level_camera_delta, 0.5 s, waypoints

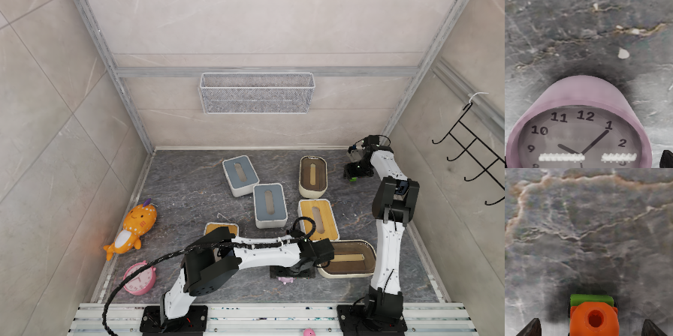R 460 863 684, -5 95 31, 99 0 15, 69. L 123 838 256, -2 99 13, 100 2 0, 94. Camera 881, 0 76 65, 100 0 0

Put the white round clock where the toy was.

R502416470501500500501 L502517505500500498501
